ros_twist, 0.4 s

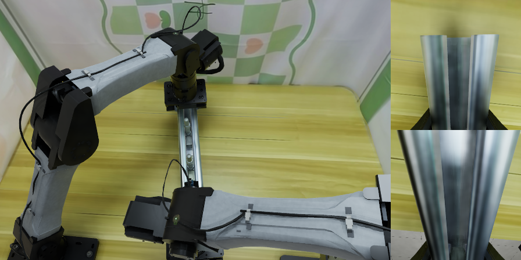R 26 -22 79, -2 -2 -100, 15 -99 1, 53. L 377 33 80, 15 2 -99, 16 -99 1, 53. Camera -52 -44 695, 50 7 -86, 9 -100 -3

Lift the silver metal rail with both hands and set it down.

right_twist: {linear: {x: -0.029, y: 0.039, z: -0.053}, angular: {x: -0.03, y: 0.05, z: -0.30}}
right_gripper: {position: 0.012}
left_twist: {linear: {x: -0.023, y: -0.066, z: -0.056}, angular: {x: 0.04, y: 0.01, z: -0.32}}
left_gripper: {position: 0.012}
